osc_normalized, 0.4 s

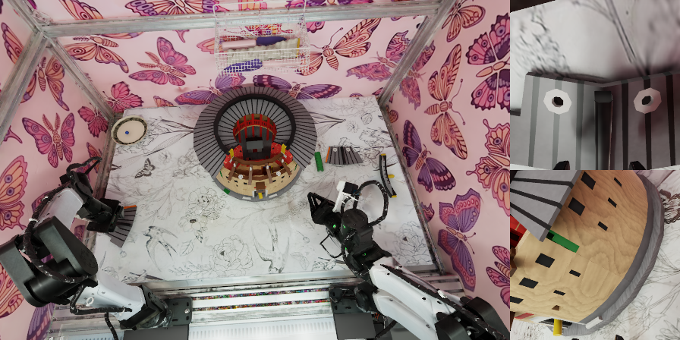R 287 -180 122, 86 38 -35, 3 -71 -70, 19. L 272 456 36, -1 -4 -100, 98 -22 -1, 34. Camera 25 7 869, 44 -2 -90, -6 -100 -1

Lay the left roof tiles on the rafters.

[0.000, 0.000, 0.000, 0.000, 0.000, 0.000, 0.56, -0.015, -0.012, -0.048, -0.013, 0.005, 0.007, 0.28]
